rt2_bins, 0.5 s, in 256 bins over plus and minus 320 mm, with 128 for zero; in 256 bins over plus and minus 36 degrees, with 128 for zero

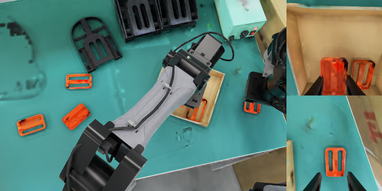R 261 -308 53, 14 -6 -99, -42 -91 -1, 45. L 308 -114 45, 14 -8 -99, -54 -84 -1, 40. Camera 81 31 822, 30 -6 -95, -21 -98 0

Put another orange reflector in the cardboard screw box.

0 128 127 123 128 128 128 82 125 129 128 128 127 128 176
